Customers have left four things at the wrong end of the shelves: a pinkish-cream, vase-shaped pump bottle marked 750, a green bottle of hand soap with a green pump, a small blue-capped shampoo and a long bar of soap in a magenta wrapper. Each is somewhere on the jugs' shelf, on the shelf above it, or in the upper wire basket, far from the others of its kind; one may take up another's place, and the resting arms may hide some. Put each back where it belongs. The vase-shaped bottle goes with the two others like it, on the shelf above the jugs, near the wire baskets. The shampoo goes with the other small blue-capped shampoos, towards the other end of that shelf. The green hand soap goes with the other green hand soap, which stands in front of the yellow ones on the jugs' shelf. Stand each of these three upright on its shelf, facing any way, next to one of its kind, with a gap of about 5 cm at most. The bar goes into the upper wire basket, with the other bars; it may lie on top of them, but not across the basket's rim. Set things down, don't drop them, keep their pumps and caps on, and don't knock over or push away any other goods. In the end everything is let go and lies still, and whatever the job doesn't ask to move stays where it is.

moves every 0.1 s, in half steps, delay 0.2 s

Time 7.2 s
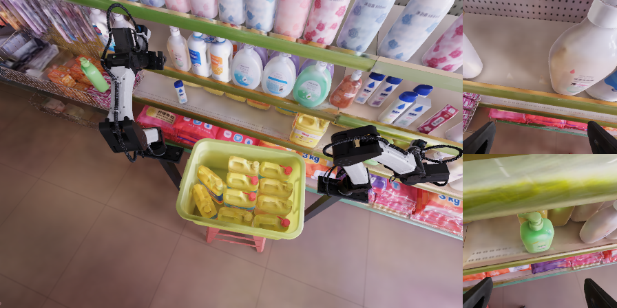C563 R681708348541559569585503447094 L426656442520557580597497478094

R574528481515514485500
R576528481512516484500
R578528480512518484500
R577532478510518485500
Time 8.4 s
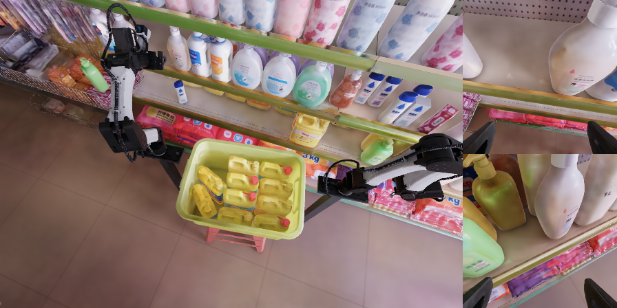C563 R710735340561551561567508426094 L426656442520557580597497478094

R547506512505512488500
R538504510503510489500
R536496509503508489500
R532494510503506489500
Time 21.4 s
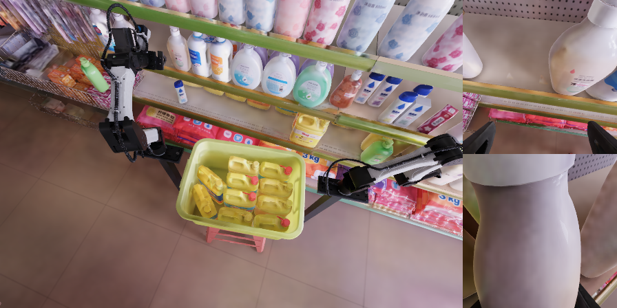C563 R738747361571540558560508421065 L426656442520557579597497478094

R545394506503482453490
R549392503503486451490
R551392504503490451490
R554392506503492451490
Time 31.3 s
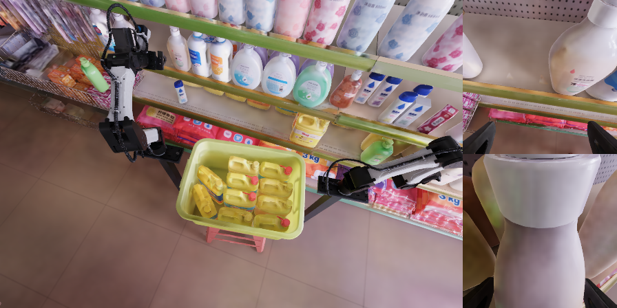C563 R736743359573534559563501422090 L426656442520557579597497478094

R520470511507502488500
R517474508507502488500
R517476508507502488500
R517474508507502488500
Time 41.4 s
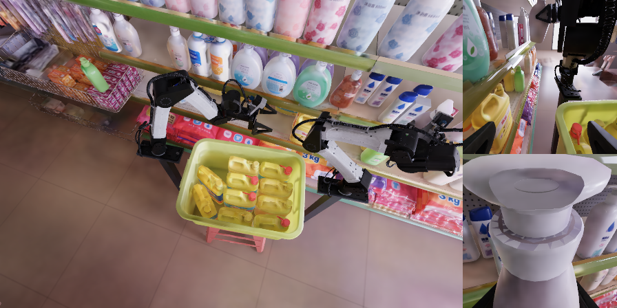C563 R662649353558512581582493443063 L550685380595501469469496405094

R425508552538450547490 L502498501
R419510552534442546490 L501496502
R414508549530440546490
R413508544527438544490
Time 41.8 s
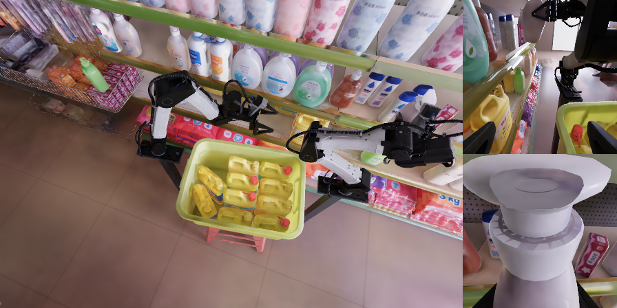C563 R652648360539511591592492461063 L551685380595500470470496405094

R415508537523438543490
R419510531518438543490
R423512528512438542490
R425518521506440542490
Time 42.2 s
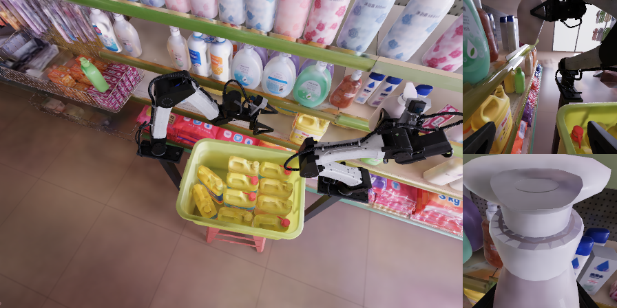C563 R640648366512509599599488489063 L551685380595500470470496405094

R449520517504458545490
R453526518498462544490
R454532519490460544490
R447536525483452544490
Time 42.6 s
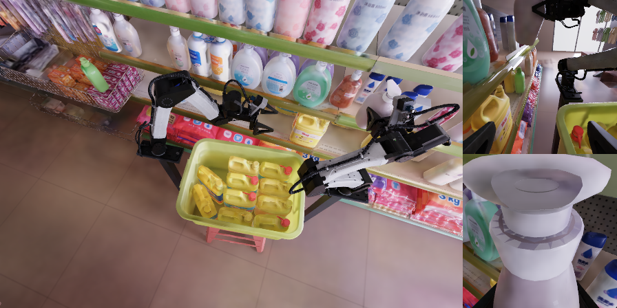C563 R629647369488507599598484513063 L551685380595500470470496405094

R458538528477458542490
R472556535469466538490
R475566536466472533490
R472568539464474527490
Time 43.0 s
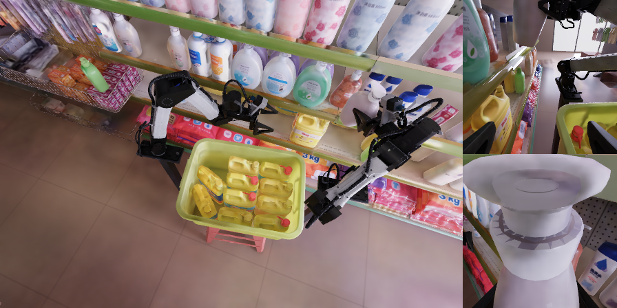C563 R615647369456505590589485544063 L551685380595500470470496405094

R466572543462474521490
R459574545463474515490
R453576547463474510490
R449580546465474508490
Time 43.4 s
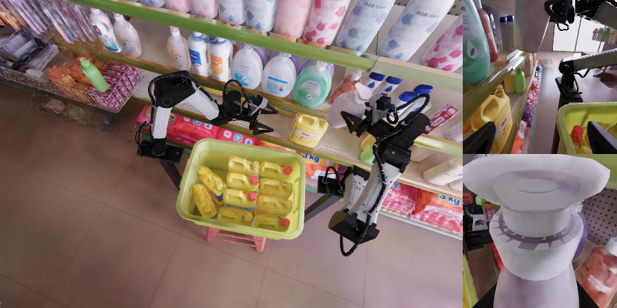C563 R604650370436507576575487565063 L551685380595500470470496405094

R471570544466488505490
R466570543468488503490
R455568538471484500490
R435576535473476499490
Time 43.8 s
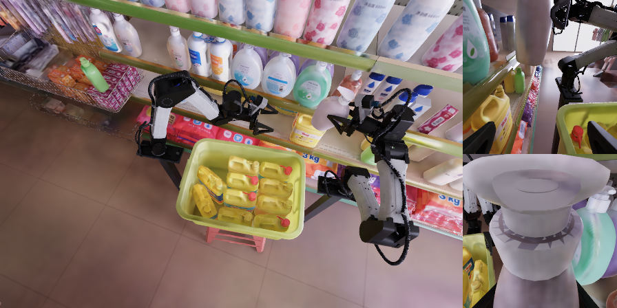C563 R595654372423510564563491577063 L551685380595500470470496405094

R426584531470472498490
R430582532472478496490
R438574530476482494490
R447566525480486495490
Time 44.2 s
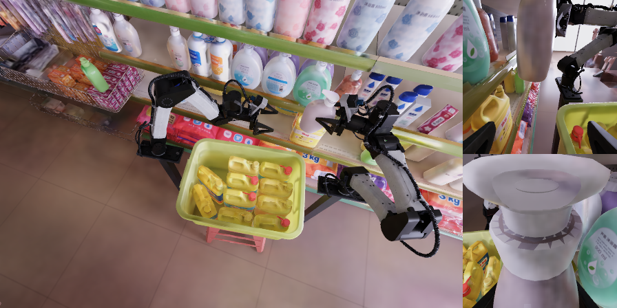C563 R582661373412513546546495589063 L551685380595500470470496405094

R456560521482490495490
R468550519482494495490
R471548516482494495490
R475550515479496493490
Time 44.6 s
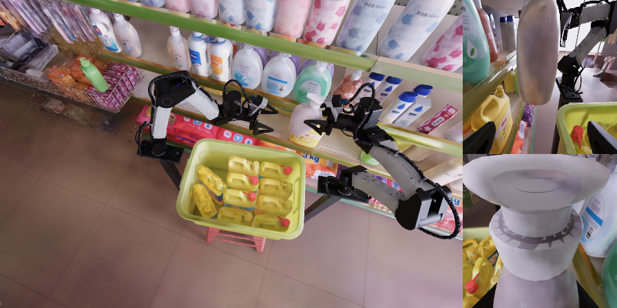C563 R575666374408515537537496593063 L551685380595500470470496405094

R474552511479496493490
R476552511477496494490
R478552510477496494490
R479552512477496492490
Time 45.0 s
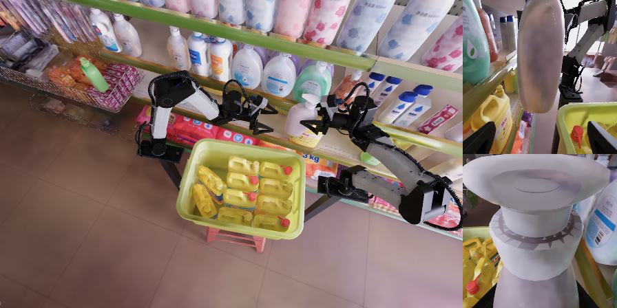C563 R571667374407515533533496594063 L551685380595500470470496405094

R477552508477496492490
R479550508479496491490
R486544508481498491490
R490542509481500493490
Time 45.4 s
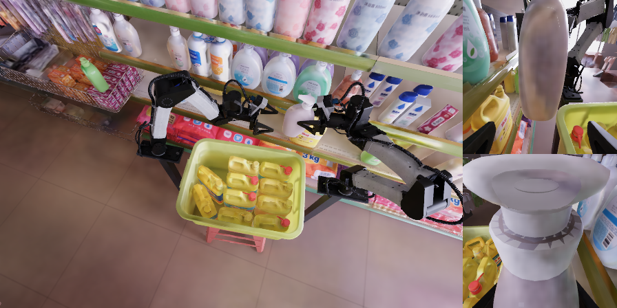C563 R569668374406516529529497596063 L551685380595500470470496405094

R493540510481502493490
R493540510481502493490
R493540510481502493490
R493542510481502491490
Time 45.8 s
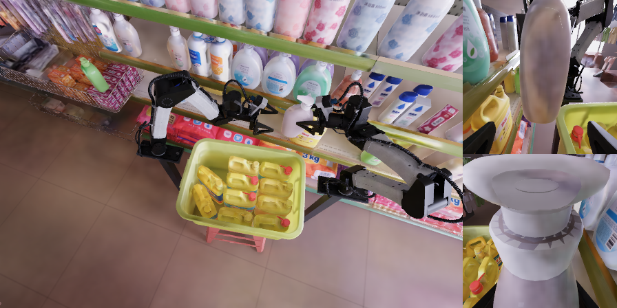C563 R569668374406516529529497596063 L551685380595500470470496405094

R494538508481502493490
R499526504486502494490
R500516500491500496490
R501512498491500498490
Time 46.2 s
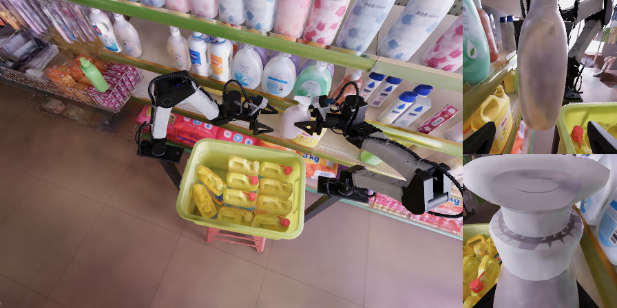C563 R568672376406520529530501595063 L551685380595500470470496405094

R501510496493498498490
R501508496
R499504498
hold
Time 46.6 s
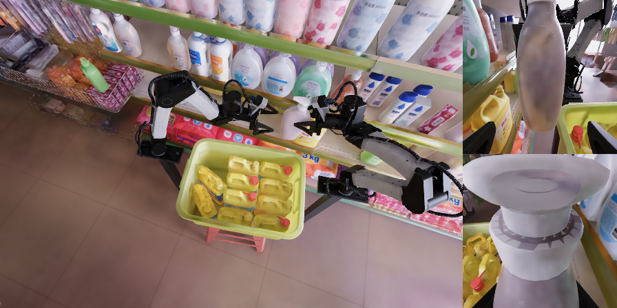C563 R568673376407522529530503595063 L551685380595500470470496405094

hold
R499494498
R499492498
R499492498
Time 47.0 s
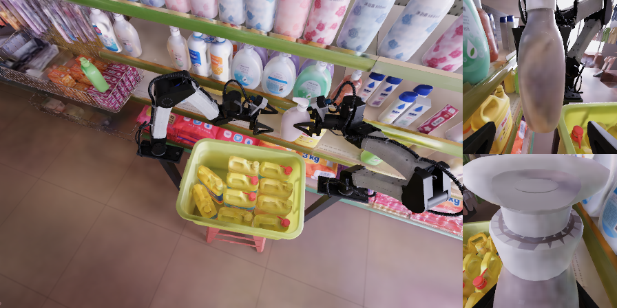C563 R568674376407523528530505595063 L551685380595500470470496405094

R499492498 L510498499
R499492498 L520496498498498499500
R499494498 L538498493
R499494498 L551508490494496500500
R499494498 L559518487493496504500
R500494500 L556522490493496506500
R500494500 L545518496495496505500
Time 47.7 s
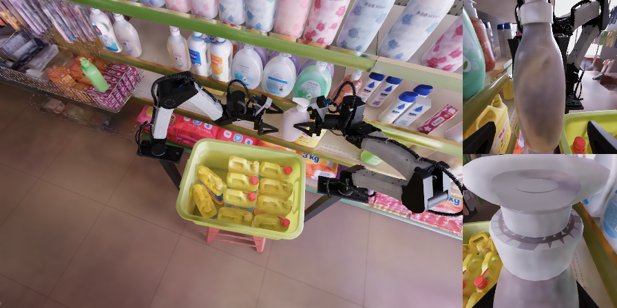C563 R568674375406523527529505596063 L558682377595496469469497405094

R500494500 L537518500495496505500
R500494500 L534522501496496507500
R500494500 L530524502496496507500
R500494500 L527524501496496507500
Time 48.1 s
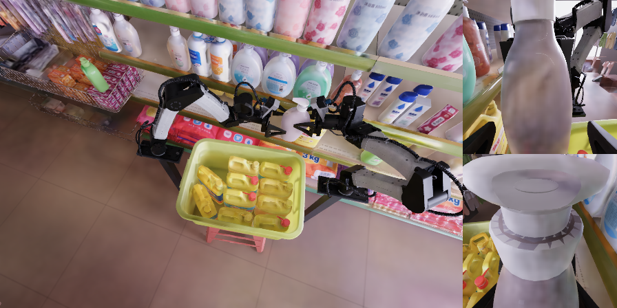C563 R568674375406522527529505596063 L564681375595495468468498405094

R500496500 L523526502496496507500
L523526502496496507500
L523524502496496507500
L523522502498496507500
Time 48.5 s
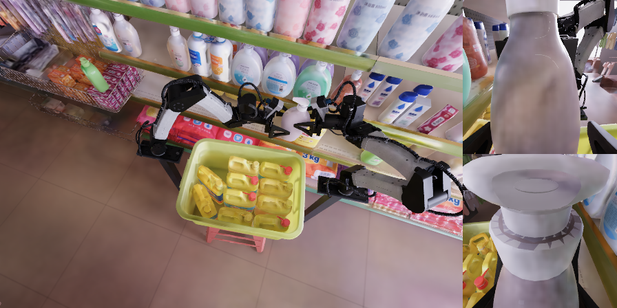C563 R567674375406522527529504596063 L567682374595495468468497405094

L520522503498496507500
L514522504498496507500
L510526506498496507500
L508526506498496507500
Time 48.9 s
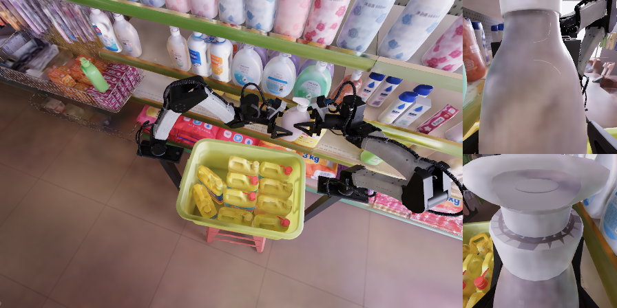C563 R567674375406522527529504596063 L569681373595495468468497405094

L508526506498498507500
L508524506498498507500
L508522506497498505500
L504512505
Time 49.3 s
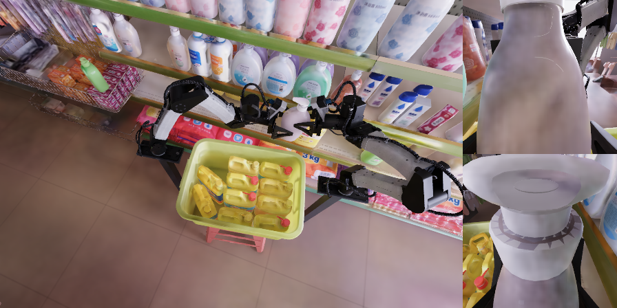C563 R567673375406522527529504596063 L569683373595496468468497405094

L501504504
L501496502
L501496502
L501496502
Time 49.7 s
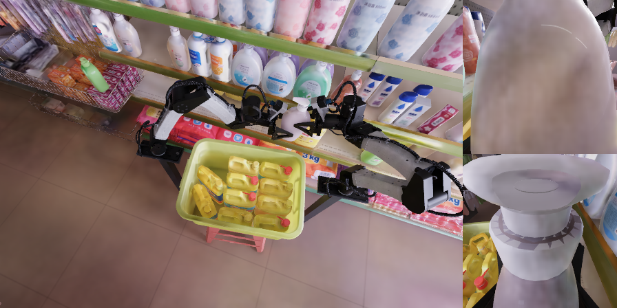C563 R568673375406522527529504596063 L570685374595498469469495405094

hold
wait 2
L498498501500500500460
L498498501500500500460
L498498501500500500460
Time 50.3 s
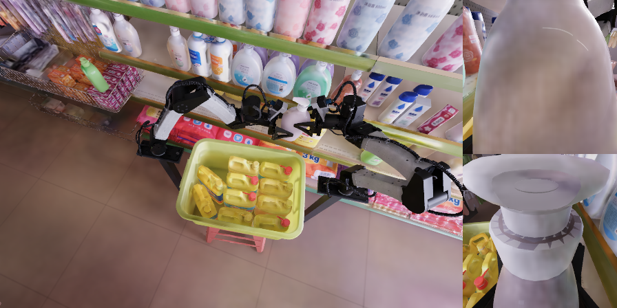C563 R568673375406522527529504596063 L570685374595498469469495405075

L499498504500498500460
L499498502500498500460
L501498502500498500460
hold
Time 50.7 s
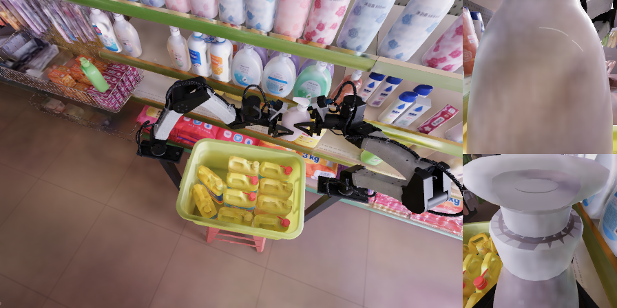C563 R568673375406522528529504596063 L570685374595498469469495405068

hold
R500500500500500500532
R500500500500500500532
R500502500498500501527 L499496502
R502546501481502493500 L496462499502500485490
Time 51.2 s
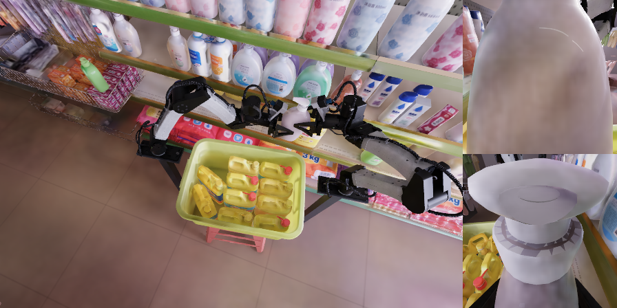C563 R567667375405516528528497596092 L570690374595504470470492405068

R503578503470504488500 L496416495506504469490
R503578503469504486500 L500390494507504460490
R504572499471504487500 L502390493507504459490
R506554498476504490500 L503392495507504460490
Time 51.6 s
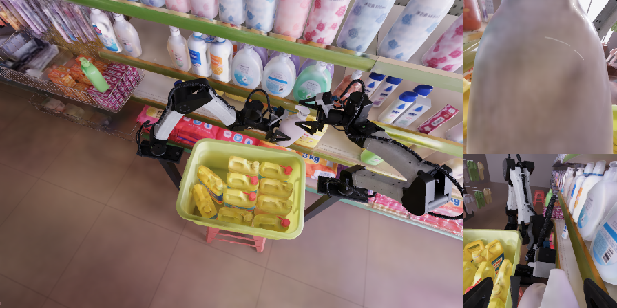C563 R567666376405514528527495596093 L569699375595514471473487405068

R506538498481504493500 L501396496507504460490
R504526501486504494500 L501404496507504465490
R502516501493504496500 L500414494506504469490
R501508502 L499426496506504476490
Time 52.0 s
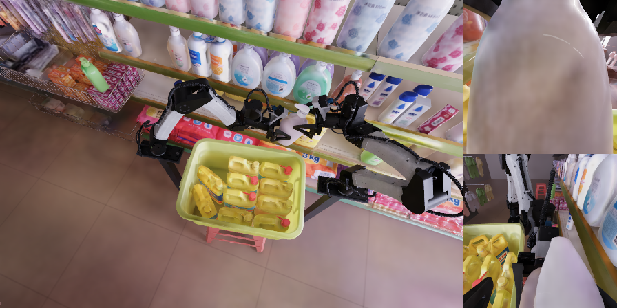C563 R567672375406520527528502596093 L570695375595508471472490404068

L501444498503502482490
R504500491498498501500 L502466499503502489490
R509502479498494499500 L502490499
R518492470500490500500 L501506502
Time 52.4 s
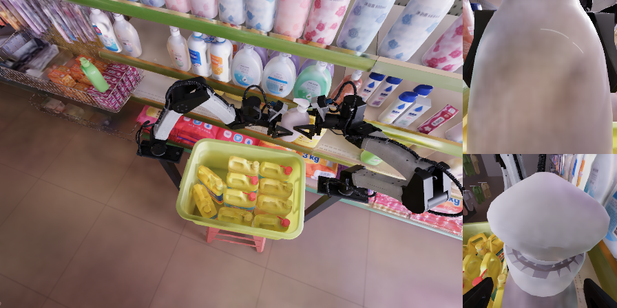C563 R568673375407522528530504595093 L570685374595499469469494405068

R529478463502486501500 L501512502
R551468461507488502500 L493510506499496502490
R567464456507488504500 L486506508
R558458456510486506500 L484506509498494501490
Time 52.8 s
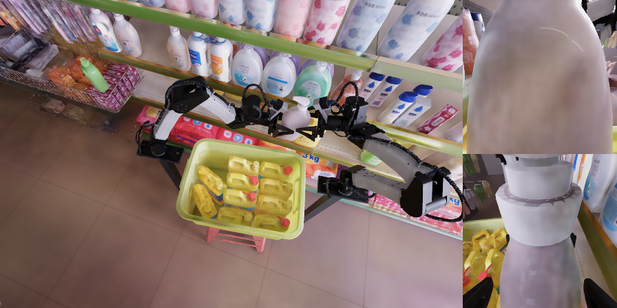C563 R573675373407525527530507595093 L570684374595498469469495405068

R543460463510486506500 L471498515498490501490
R531468470507488504500 L459496524496486499490
R523472479507490504500 L438496536494480502490
R514474484508492506500 L425496552493474504490
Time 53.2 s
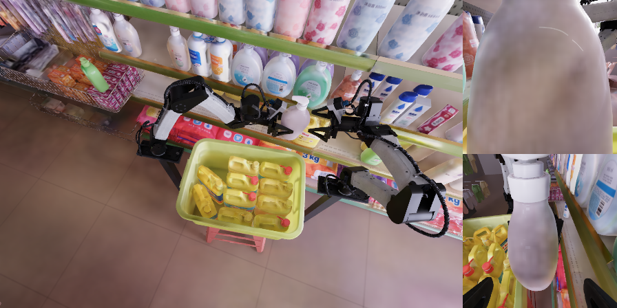C563 R583672372408525530532506594093 L567682373595496469469495405068

R504474486508490506500 L426500561491470507490
R501472487508492506500 L424500567489468505490
R499472490508492506500 L424506567487466506490
R497470490510492506500 L422514562486468508490
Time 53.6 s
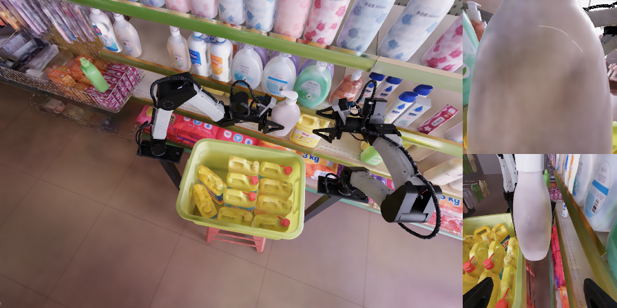C563 R585672371408525530532506594093 L557677378597495477477495403068

R495470491510492506500 L420522562487468512490
R495470491510492506500 L418526563485468513490
R496470493510492506500 L420532562485468515490
R498474492507494504500 L420538562483468515490
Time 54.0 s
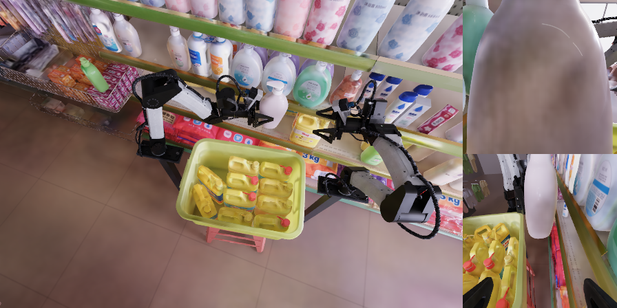C563 R585672370408524530532505595093 L544673385599494489488492401068

R498482494505496503500 L419544560484466517490
R499492496 L423552557482468518490
L421556560482466518490
L419556560480466518490
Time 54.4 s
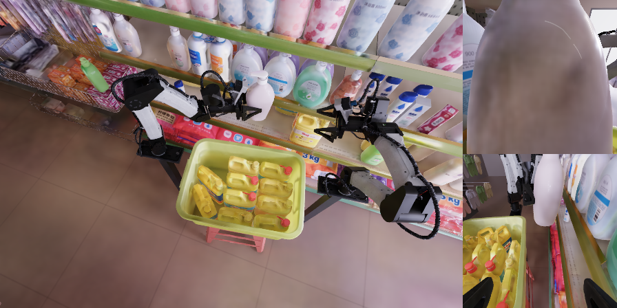C563 R585669370406521528529503596093 L532669392600492501500489401068

L421560560480466518490
L419558560480466516490
L419560560480466516490
L423566557480466516490
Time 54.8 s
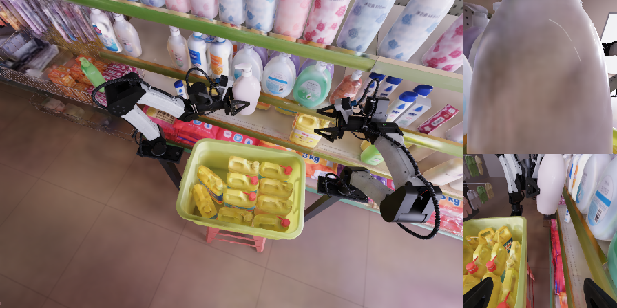C563 R585669370406521528529503596093 L519666398598490514513486402068

L423568557478466517490
L423568557477466515490
L425572557475466515490
L423572557475464513490
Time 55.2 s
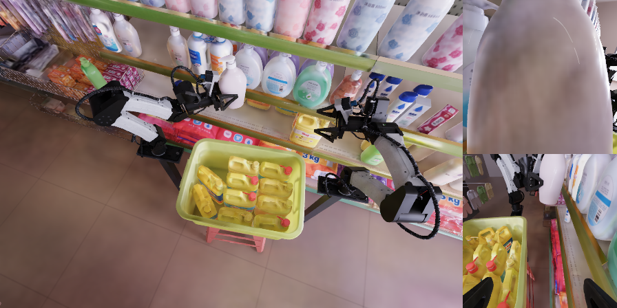C563 R585669370406521528529503596093 L506663404595487528525483405068

L423576557475464513490
L427578556473464514490
L425580559473462514490
L423582559470462513490
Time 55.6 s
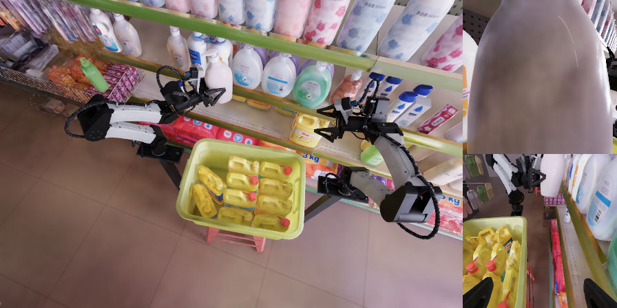C563 R585669370406521528529503596093 L493661410589483542538478410068

L425584557470462513490
L425586559468460511490
L425586559465460510490
L429590558465462510490
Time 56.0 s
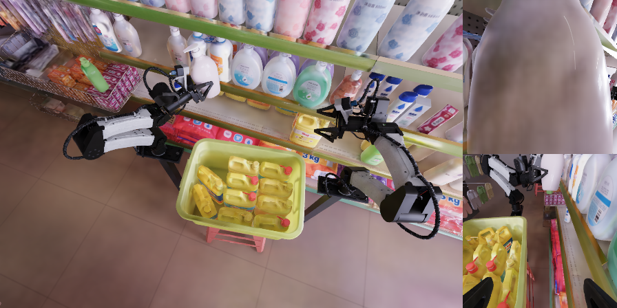C563 R585669370406521528529503596093 L480659416580479557551474418068

L428590560463460508490
L430592559462460507490
L427580556464460504490
L424568555465460502490
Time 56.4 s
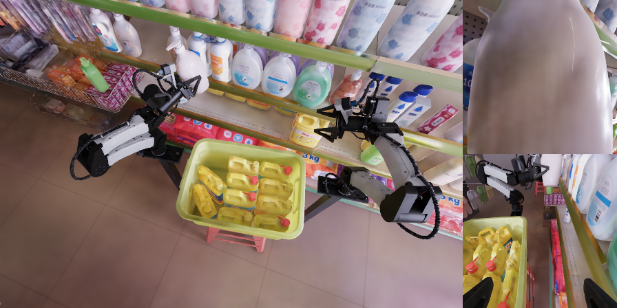C563 R585669370406521528529503596093 L467658421567477570563467429068

L447568548466470505490
L447564546466470504490
L442558546466468499490
L426548546468462497490
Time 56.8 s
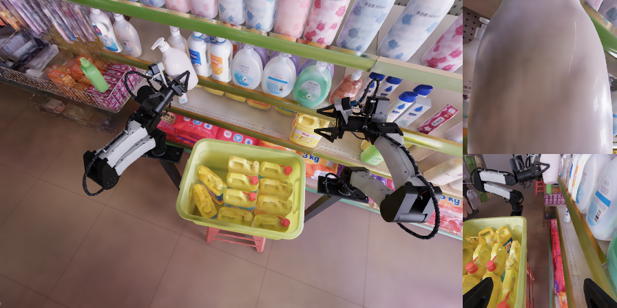C563 R585669370406521528529503596093 L456658425554477581572462442068

L416536547471458492490
L414534547469456492490
L414532547468456490490
L414530547470458490490
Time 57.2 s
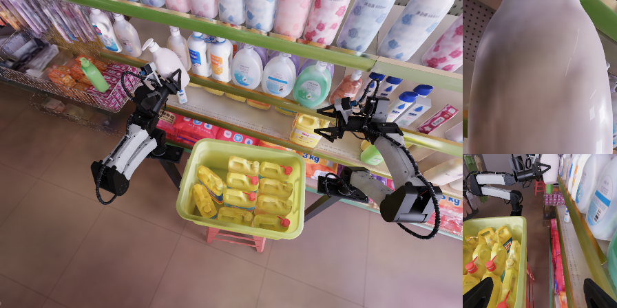C563 R585669370406522528529503596093 L444660429536482591579455460068

L410528548470456490490
L416524549474460489490
L430520547476468490490
L442520544481474491490
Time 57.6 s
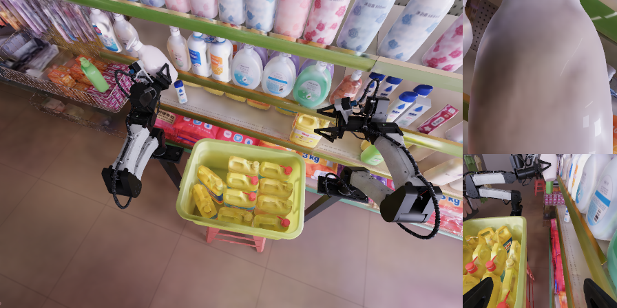C563 R585669370406522528529503596093 L430659434514485598583448480068

L450514537486478494490
L461506532490484494490
L468500528493486496490
L475494528495488495490
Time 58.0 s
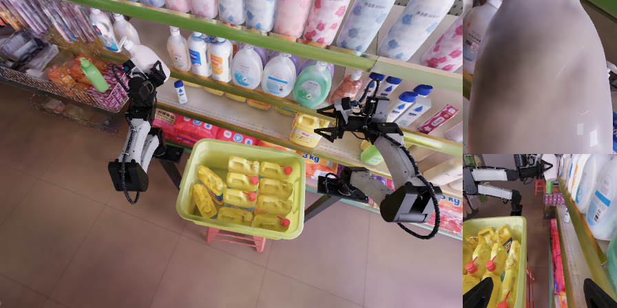C563 R585669370406522528529503596093 L423663438502493600583445494068

L479496529495490497490
L477500529495490497490
L478504525495490497490
L480506524493492498490
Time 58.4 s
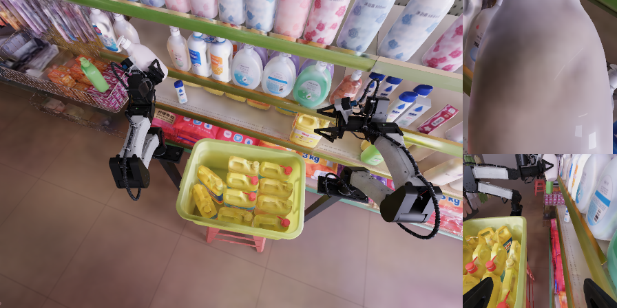C563 R585669370406522528529503596093 L421662440500495600583444497068

L484508523493492498490
L483508521493494498490
L487506518495494497490
L488502518495494497490
